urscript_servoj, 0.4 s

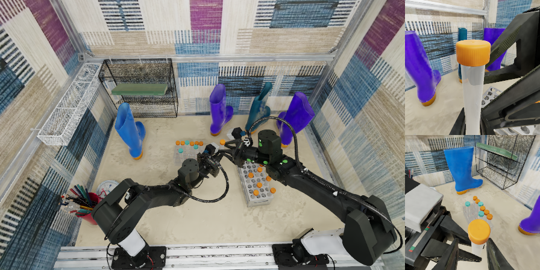R joints 29 78 54 5 -29 -11, 330 -27 248, 47 83 -31, 87 -49 0, 34. L joints -44 93 38 54 2 1, 339 -17 201, 71 -70 -4, -70 -71 -1, 14. Camera -114 60 889, 62 0 -78, -2 -100 -1
servoj([0.5096, 1.3636, 0.9387, 0.0794, -0.5120, -0.1860]) # right
rq_move(161) # right
servoj([-0.7604, 1.6273, 0.6628, 0.9420, 0.0276, 0.0186]) # left
rq_move(217) # left

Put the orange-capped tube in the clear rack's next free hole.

servoj([0.5061, 1.3818, 0.9425, 0.1066, -0.5095, -0.1809]) # right
rq_move(160) # right
servoj([-0.7604, 1.6273, 0.6628, 0.9420, 0.0276, 0.0204]) # left
rq_move(234) # left
